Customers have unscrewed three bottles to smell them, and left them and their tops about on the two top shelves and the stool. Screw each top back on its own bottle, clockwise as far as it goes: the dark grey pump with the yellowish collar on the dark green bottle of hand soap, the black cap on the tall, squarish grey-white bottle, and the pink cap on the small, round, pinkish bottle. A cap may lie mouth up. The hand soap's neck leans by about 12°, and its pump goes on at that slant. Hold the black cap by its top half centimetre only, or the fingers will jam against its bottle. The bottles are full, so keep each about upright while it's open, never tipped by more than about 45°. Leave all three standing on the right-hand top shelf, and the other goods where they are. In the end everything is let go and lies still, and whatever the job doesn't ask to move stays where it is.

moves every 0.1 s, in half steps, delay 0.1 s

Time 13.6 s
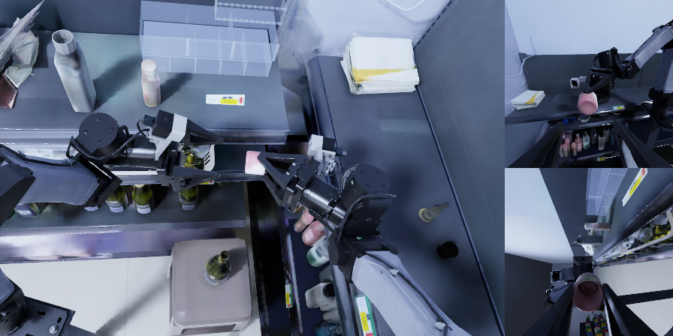C562 R530651329417508555510600500042 L512650329599485493493502400069

R496484499 L502494501
R499494502 L501496503
R501494504 L501496503
R501494504
R501494504
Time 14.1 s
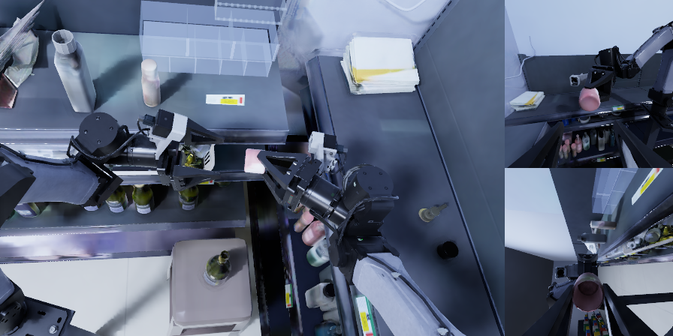C562 R529649328416506554509600504042 L512649329598484492493503400069

R501494504
R501494504
R501496503
hold
hold
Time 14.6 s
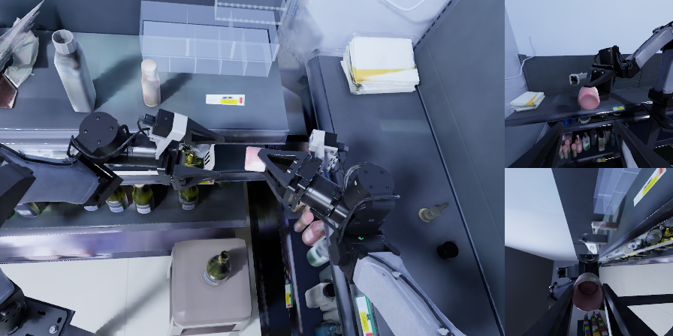C562 R529648328416505554509599505042 L512649329598484492493503400069

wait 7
L520498498
L537494496
L539494497
L537500504
L531506515497492503500
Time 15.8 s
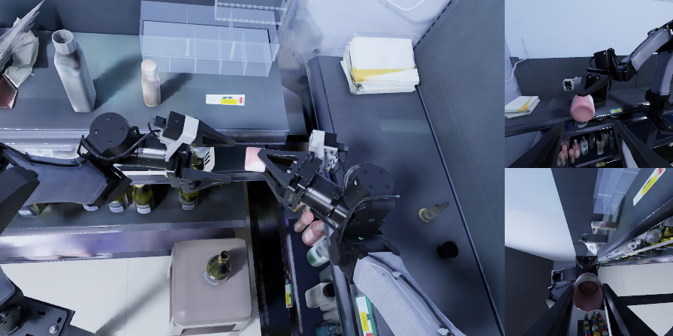C562 R529648328416505554509600504042 L517647326598483488488504401069

L530508517497490503500
L524508517499490504500
L521508513499490504500
L520506515499490502500
L521506513499492502500
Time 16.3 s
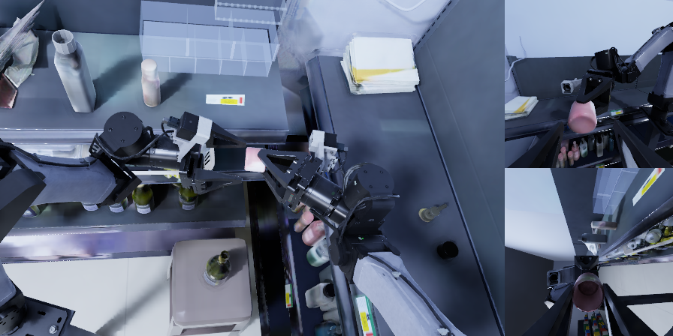C562 R529648328416505554509600504042 L522646326598483488488504401069

L521506513499492502500
L516506514499492502500
L510506514499490502500
L506508515499490502500
L504508514499492502500
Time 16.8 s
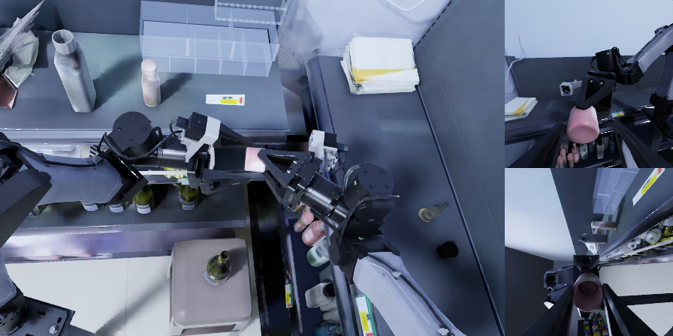C562 R529648328416505554509600504042 L524646326598483488488504401069

L502508513499492502500
L502508511499492502500
L502508511499494502500
L502506507
L501504504
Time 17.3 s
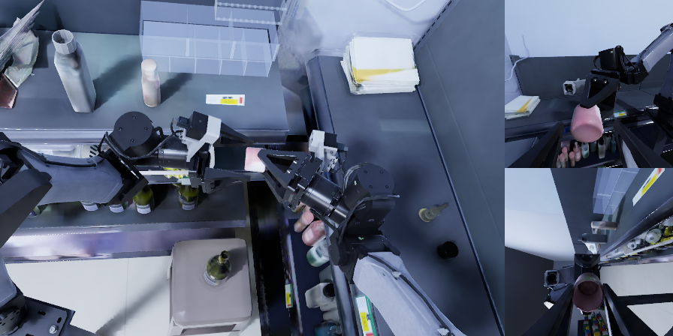C562 R529648328416505554509600504042 L525647327598484491491503400069

hold
hold
hold
L501498498500500500460
L500498500500500500460
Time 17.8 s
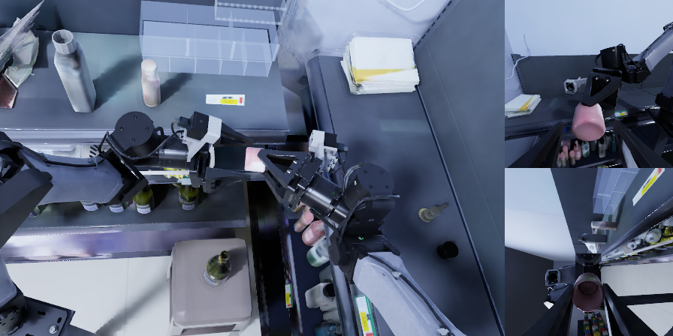C562 R529648328416505554509600504042 L525647328598484492492503400060

L500498500500500500460
L501498498500500500460
L501498498500500500460
L501498498500500500460
R499500502500500500520
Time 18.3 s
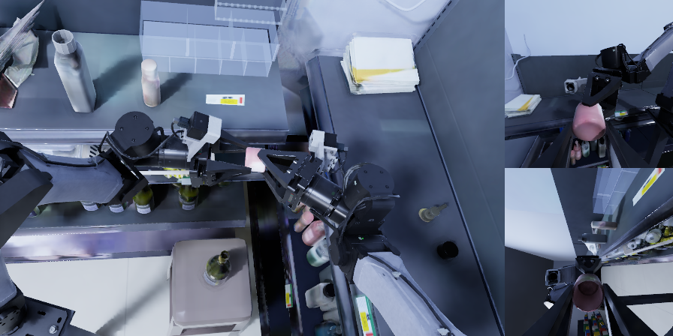C562 R529648328416505554509600504042 L525647328598484492492503400042

R500500500500500500520
R500500500500500500519
hold
L498496499
L498496499
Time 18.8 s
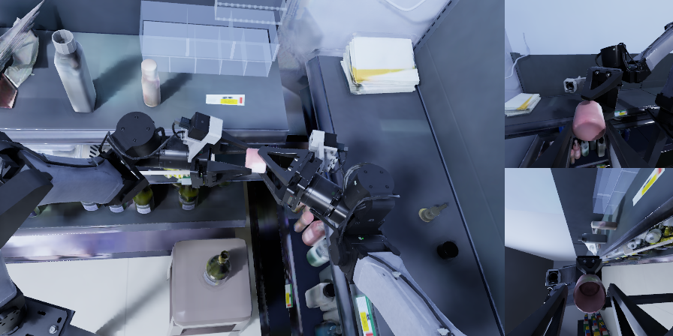C562 R529648328416505554509600504061 L525648328599485492492502400042

L498494499
L498496499
L498496499
R502504501503502497500 L470494509497496501490
R504506499504504495500 L440492520491492501490
R507510498504506493500 L426494519489490502490
R502516501506508489500 L413490527478484507490
R495524502507510486500 L414488523470482509490
R493530502505508487500 L437494512470488509490
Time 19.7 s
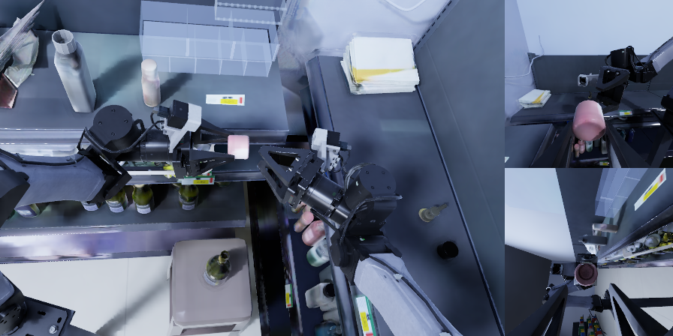C562 R530647329417505556513599509061 L515646333599485502502499400042

R478540509504510482500 L433502515463484509490
R468546519507514479500 L429516522454480510490
R459552526508516475507 L418522529448472510490
R459558534509518474507 L415516532446466509490
R464562543509520474500 L422520530447464507490
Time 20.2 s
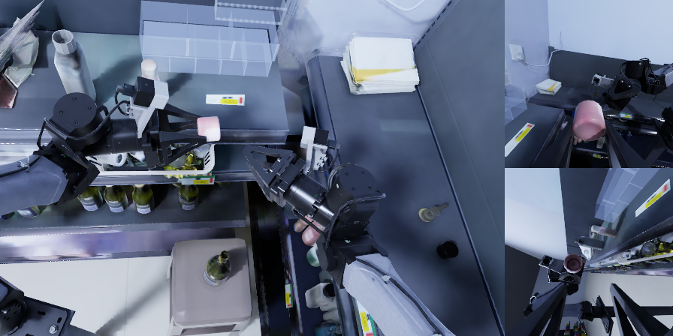C562 R523649330421509560524596517065 L502642338598490518516483403042

R467556548512520472500 L424528531445464507490
R466542550514520471500 L428538532444462504490
R465532552519520470500 L430544533442462503490
R466532550519520470500 L430544531444460502490
R467540548517520470500 L431540529447458501490
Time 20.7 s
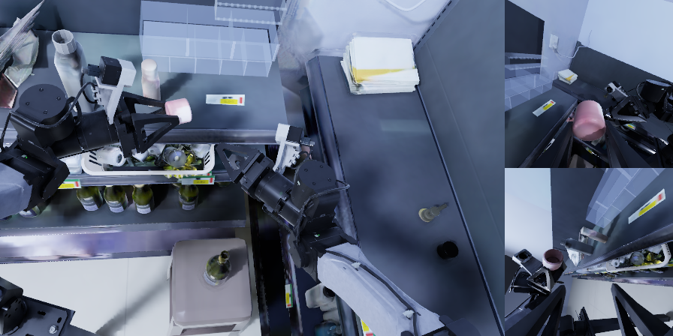C562 R515657336428517567541589521067 L489641344591499541538461416042

R467542548514520471500 L430540527449458500490
R467540548516520472500 L430538525450458498490
R467536546517520470500 L430538525450456498490
R468536544517520470500 L432534521453456496490
R468534544519520470500 L433528517453456496490
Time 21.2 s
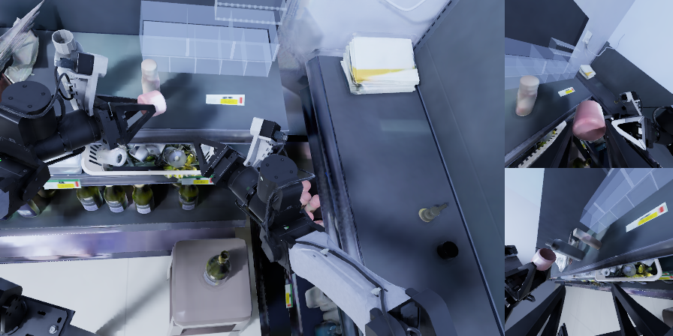C562 R507662342437523574558578524067 L478646349578514561557443441042

R468536544517520470500 L432518515457456496490
R470538545517520470500 L432510513459456497490
R471536543517518470500 L432510508460456495490
R471536541517518470500 L432512502459456497490
R469538540517518470500 L432514496459456497490
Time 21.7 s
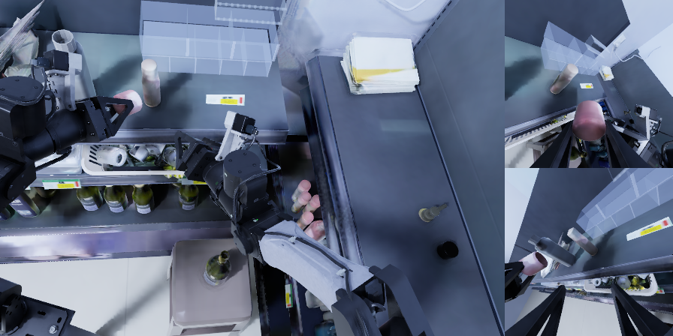C562 R499666348448526581573563526067 L467650352560532573569433473042

R470538538517518470500 L434514490459456497490
R470538538517518470500 L433514486459456497490
R473536537517518470500 L436516482457456496490
R473534537516518472500 L438518479457458496490
R473532535516518472500 L443518474456458493490
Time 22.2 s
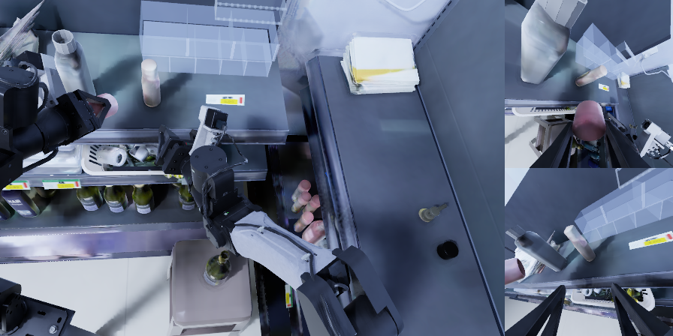C562 R492669354459526587585546526067 L457653350541551575573432507042

R474534533517518470500 L446522471454458493490
R476536532517518470500 L452526469452458492490
R476538532517518470500 L453530469451458494490
R477538530516518472500 L456534468449458495490
R478536528516518472500 L459534465449460495490
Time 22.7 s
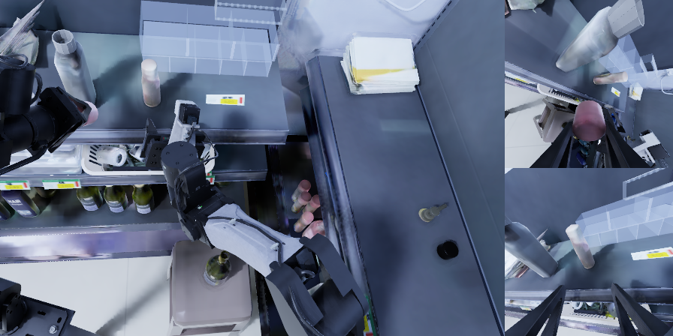C562 R486671359470524592593528523067 L449654346526568568567436538042

R487530521512514479500 L467526472461468495490
R488532517511514480500 L470524471464470494490
R490532516510514482500 L474524472466470495490
R486534516510514484500 L475520475466470495490
R489538509506510487500 L479516480474476495490
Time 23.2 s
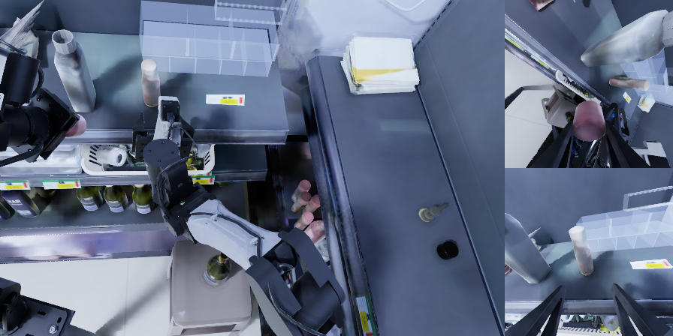C562 R483672363479520596597513519067 L445656342517581556558446561042

R489538509506510487500 L480516478473476497490
R489538509506510487500 L481514476473476497490
R485536512507512486500 L481514476472474497490
R486540510506512487500 L481514476473476497490
R490540505503508491500 L484514480477480499490
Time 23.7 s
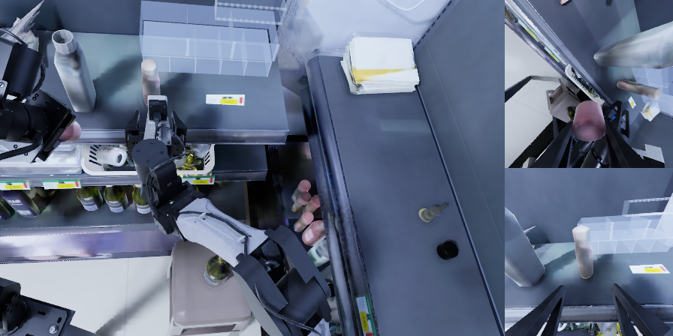C562 R481672365485517597599504515067 L443657340513587547551453572042

R495540502502506494500 L486512485484484499490
R499536502 L489512488488488498490
R499536502 L489510490490490499490
R497536501 L490508492492490499490
R497538501 L490508492492492499490
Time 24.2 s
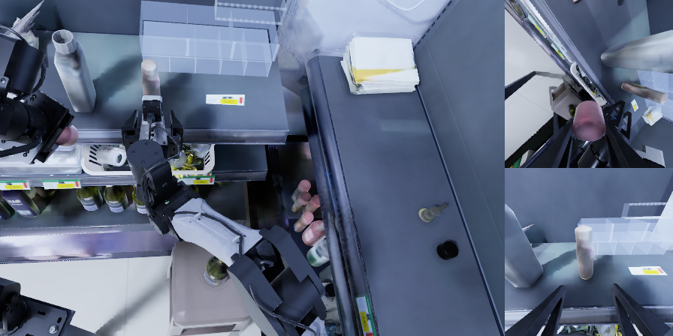C562 R480673365487516598599500513067 L443658339511590543547457577042

R497534501 L493506496494494500490
R496522499 L495504496496496501490
R496504499
R498492499
R500492500
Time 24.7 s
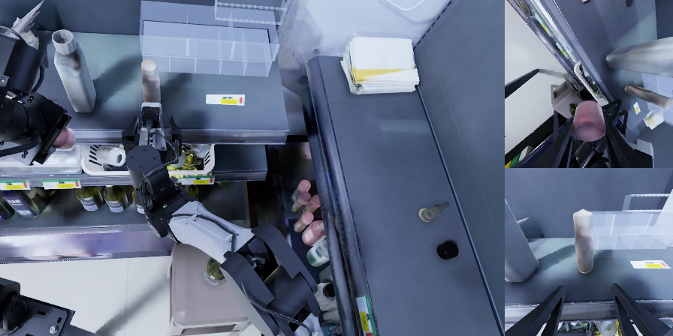C562 R480678365489517598599500512067 L442659338510591540545460580042

R500496500
R500498500
hold
R493492521512500502500
R485488539525500502500
R484492558525500502500
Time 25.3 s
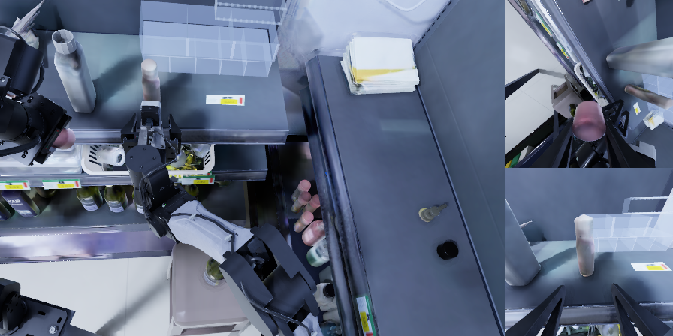C562 R479676366488513598599502512067 L441659338510591540545460580042

R494506559516500497500
R502508556508500494500
R510500550506500496500
R510504544502498494500
R505516535499496491500
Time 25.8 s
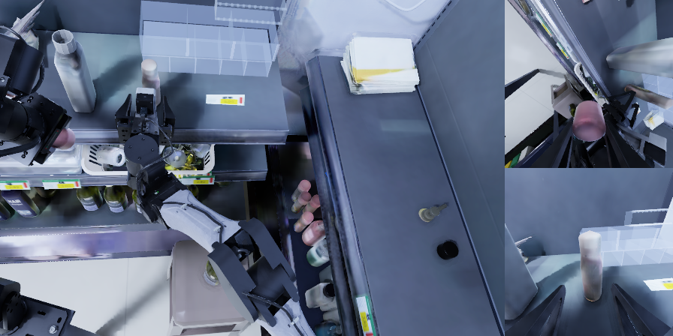C562 R476673376490500600599504510067 L441659338510591540545460580042

R498528531495494490500
R497536528491494489500
R499540527489494488500
R501540528488494485500
R500540530490494486500
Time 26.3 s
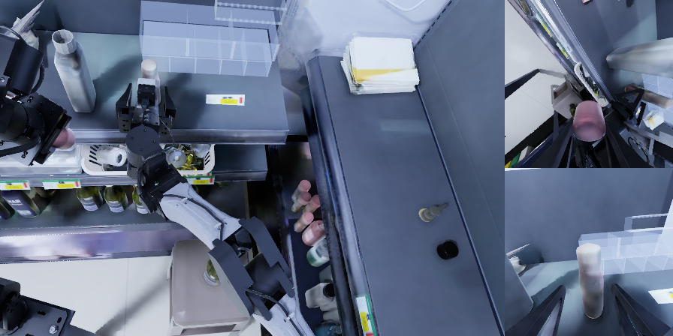C562 R476671380491497600599505509067 L441659338510591540545460580042

R502540524489494488500
R502544518487494487500
R500544513487494487500
R501540511489494488500
R501538511489494488500
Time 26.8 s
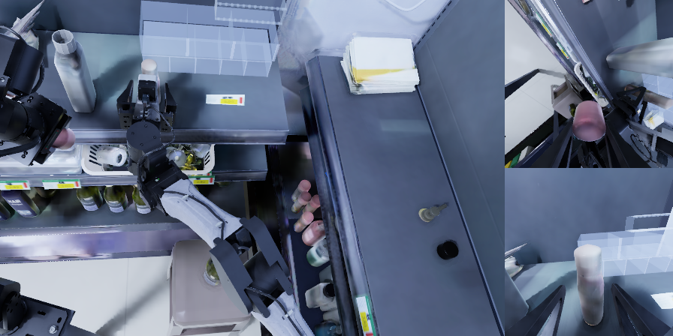C562 R476671382491497600600505509067 L441659338510591540545460580042

R501538511489494488500
R501534509491496490500
R502526507494496492500
R499514502
hold
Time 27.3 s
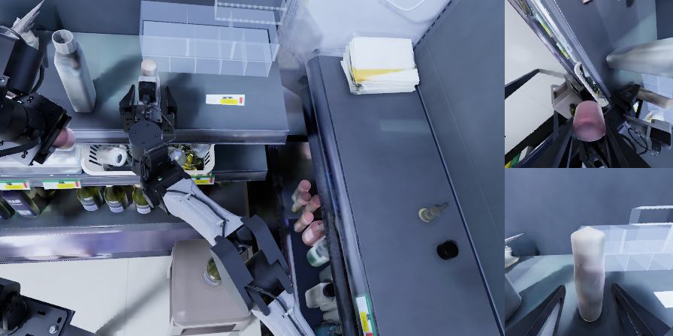C562 R477676383489503599599500511067 L441659338510591540545460580042

R499496497
R499494497
R501496498
R501496498
R501496498
R501496498
R501496498
R501496498
R501496498
R501496498501502503460
R501496498499502502460
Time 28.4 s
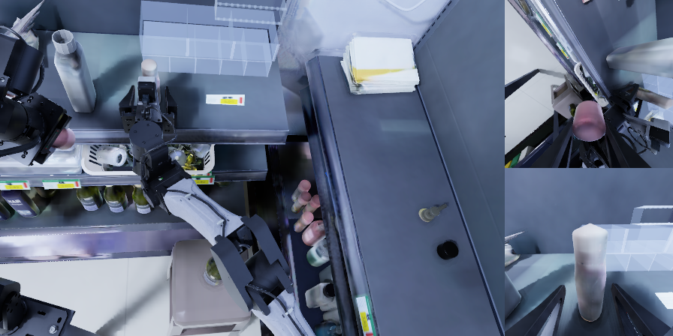C562 R476677384488503599599499512058 L441659338510591540545460580042

R501496498499502502460
R500496500499502502463
R502496501499502502464
R502496501499500502464
R502466501 L508492501499500497490
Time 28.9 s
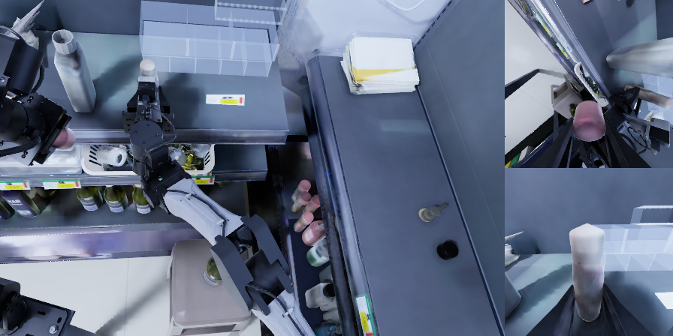C562 R476677384488503599599499512037 L441659338510591540545460580042

R501436498 L515482501497500497490
R501438498 L513482500
R529432501499502502490 L513486494492500497490
R558422505501504503490 L515492486488500498490
R578416506502506505490 L518492485486500497490
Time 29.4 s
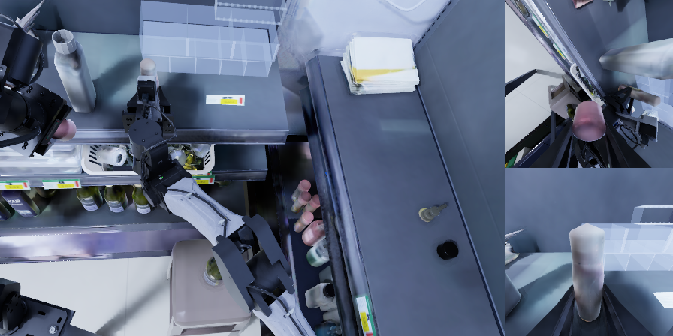C562 R477676383488506599599498512037 L442655340510590542544458580042

R597418508504508506490 L520492484487500495490
R604420506508508509490 L521494482487500495490
R599420500511506512490 L523496482487500495490
R570420499514502513490 L521500482487500495490
R562416485518504517490 L525506483485500495490
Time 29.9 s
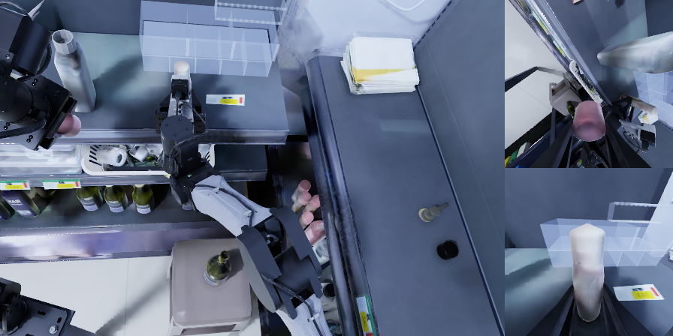C562 R496676383495512599600495505037 L445652341511591539543460581042

R562414473519506517490 L529510483483498494490
R573410459519510517490 L537510483481498494490
R562408473520510515490 L532510481483500494490
R561402464525514519490 L532510481483498494490
R560394453529520520490 L534510482484498492490
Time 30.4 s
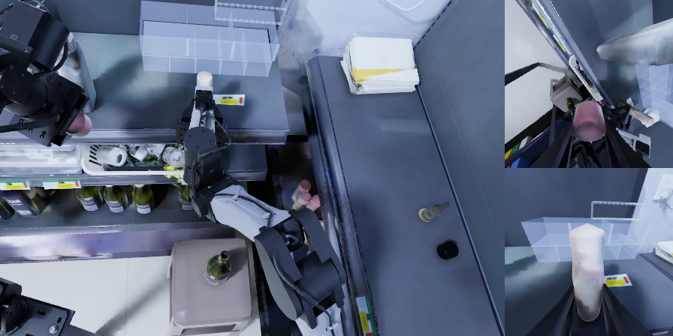C562 R507676377499513599600496502036 L449652341511593535542464583042

R565386433532526524490 L540510482482498492490
R552384448532522524490 L532510481484500492490
R548390445532522524490 L532510479481498494490
R542404434532522524490 L535510478481498494490
R545422418528522522490 L541512478479498493490
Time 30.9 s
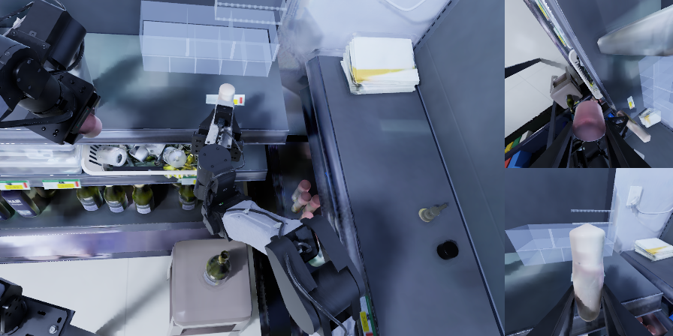C562 R517672367510508599599498490036 L454652342512594531540467585042

R535424434526518522490 L533512477481500494490
R535434436525516519490 L532512475480498495490
R535442434523516519490 L532510475480498495490
R537458422520516515490 L538510475479498495490
R527454439520512515490 L530512474479498495490
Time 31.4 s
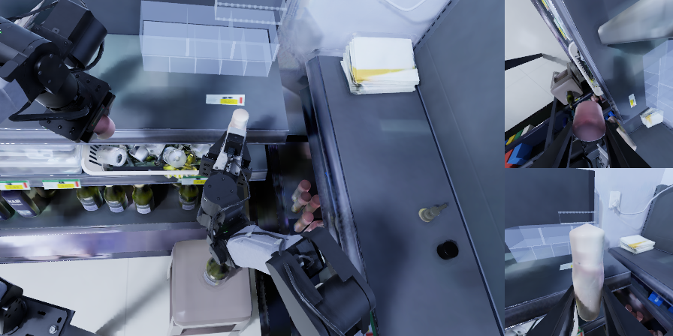C562 R524674354519505598598500481036 L459653342513596527539470587042

R494462456518506510490 L530514474478498497490
R467468467517502506490 L532514473478498497490
R446486467513498500490 L539512473476498496490
R454496474510498497490 L531512472478500497490
R451516483504498493490 L529512470478498497490
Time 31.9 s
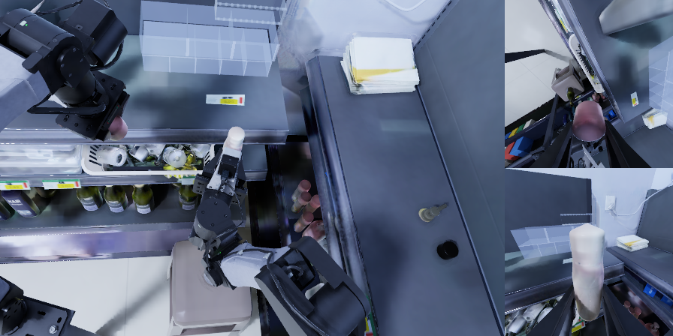C562 R520675345519502598598501481036 L465653343513597521538475589042

R444522491503498491490 L528512467478498497490
R430520495504496489490 L534512469476496496490
R436506497504496493490 L529512470478498497490
R432506494504494493490 L529514470478496497490
R434508496504496493490 L530514468476496496490
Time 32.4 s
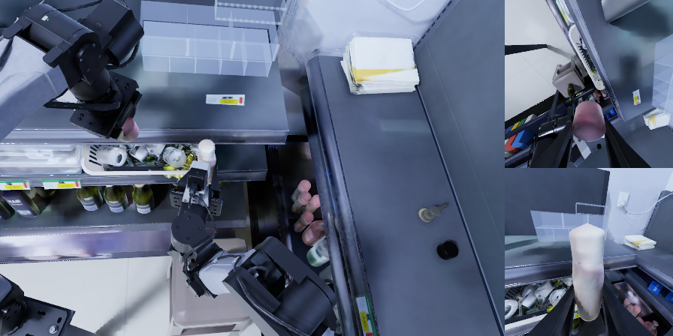C562 R509684342515504599599491486036 L469654343514598517536479591042

R427518496505494491490 L534512469476496496490
R437516493503494491490 L529512470476498496490
R446514492505494491490 L526512469478498497490
R453504495506496496490 L522512467478498497490
R456500498505498498490 L520510467478498497490
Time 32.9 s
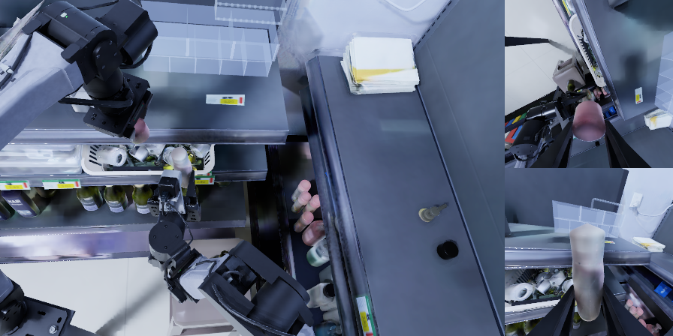C562 R497690340509504599598483491036 L474655343516598513534482592042

R461498495505498498490 L520510467480498497490
R465496497 L517512468479498499490
R471498499504500499490 L515512467481498500490
R475498498504500499490 L513512468481500500490
R477498499 L511512468481500500490
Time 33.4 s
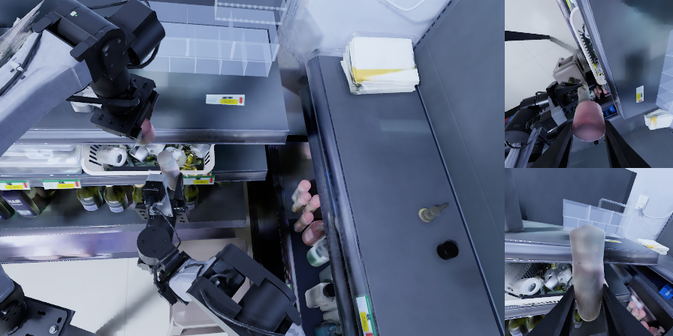C562 R491693339507503600598480494036 L477655343516598511533484593042

R475496498504498499490 L511510468482500498490
R473496497 L513510468482500498490
R477494499 L511510468481500500490
R483490501 L510510470483500501490
R487488502 L508512469483500501490
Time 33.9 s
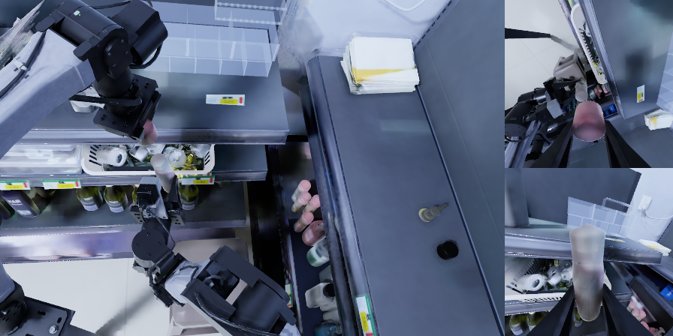C562 R489695339506504600597478495036 L478655343517598510532485594042

R489486502 L507512468483500501490
R490488503 L504510470483500501490
R490488503 L504510470483502501490
R491490501 L505510474485502499490
R494492498 L502506482490500499490
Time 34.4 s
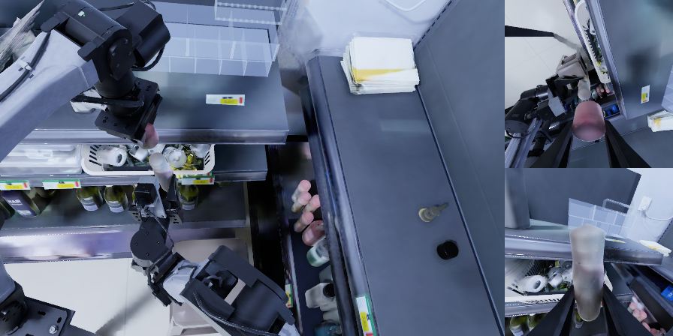C562 R488694339506503600598479495036 L478656341516598505532489594042

R496494499 L502502488
L500502494
hold
hold
hold
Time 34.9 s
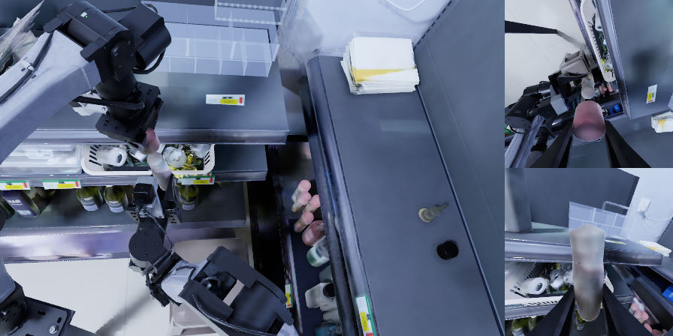C562 R487693339506501600598480494036 L479656339517598502532493594042

hold
L500516500501502503504
L504530501
L506542502503504503500
L511540510508504501500
L513528517511502498500
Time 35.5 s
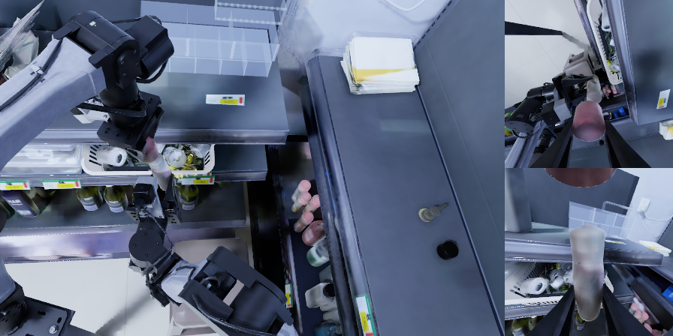C562 R487693339506501600598480494036 L478661336514599497534498594042

L513518519513502494500
L510512520515500494500
L511512518512500496500
L509510518512502496500
R500494500 L507510515512502496500
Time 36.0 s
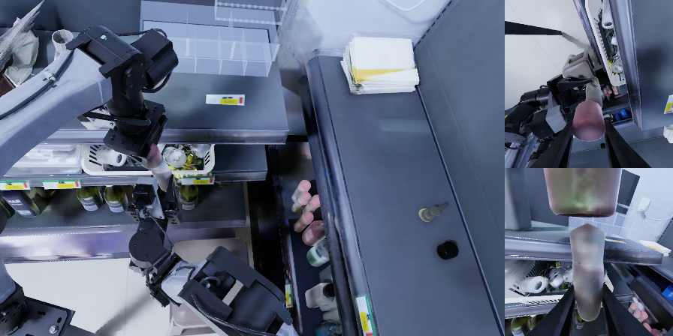C562 R487694339506502600598479494036 L480666337515599498534497594042

R500494500 L507520511510502497500
R500492500 L504526506509502499500
R500492500 L504528501506502500500
R500492500 L504522501506502500500
R498492499 L506516502507502498500
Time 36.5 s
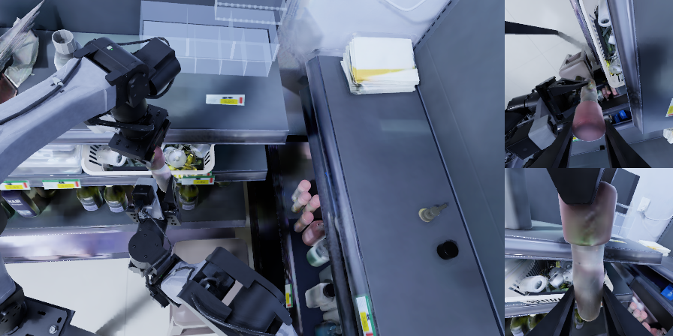C562 R487694339507502600598479494036 L481671338516599500535495594042

R500494500 L503510503507502498500
R500494500 L503510503507502498500
R500494500 L501510503506502500500
R500496500 L503512503506502500500
R500494500 L503516503506502500500
